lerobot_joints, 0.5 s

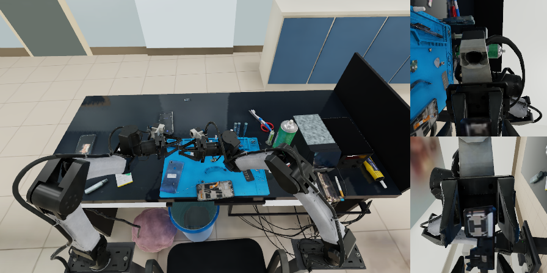R joints 44 142 93 62 -53 102, 342 117 171, -13 98 14, -4 14 -99, 27. L joints -17 103 50 38 56 -75, 375 136 174, 27 -95 -14, -1 -14 99, 41. Camera -126 17 821, 64 1 -77, -1 -100 -2
{"right_j1.pos": 44.2, "right_j2.pos": 142.4, "right_j3.pos": 92.9, "right_j4.pos": 62.2, "right_j5.pos": -52.7, "right_j6.pos": 101.6, "right_grip.pos": 29, "left_j1.pos": -17.1, "left_j2.pos": 102.6, "left_j3.pos": 49.9, "left_j4.pos": 38.2, "left_j5.pos": 56.4, "left_j6.pos": -75.4, "left_grip.pos": 45}

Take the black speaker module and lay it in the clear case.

{"right_j1.pos": 44.2, "right_j2.pos": 142.4, "right_j3.pos": 92.9, "right_j4.pos": 62.0, "right_j5.pos": -52.7, "right_j6.pos": 101.6, "right_grip.pos": 26, "left_j1.pos": -17.1, "left_j2.pos": 102.6, "left_j3.pos": 49.9, "left_j4.pos": 38.2, "left_j5.pos": 56.4, "left_j6.pos": -75.7, "left_grip.pos": 37}
